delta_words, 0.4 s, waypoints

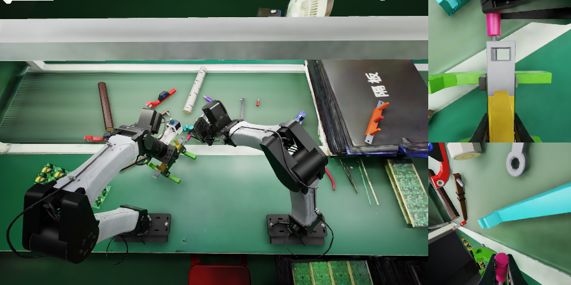R -103 727 340, -73 66 20, 57 74 -35, 14. L -165 700 238, 30 95 11, 85 -21 -49, 26. Camera 773, -1 92 38, 100 2 0

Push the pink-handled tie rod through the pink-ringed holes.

R left 4 up 3 near 8 cw 1 close 14 L right 1 away 3 tipaway 1 close 26
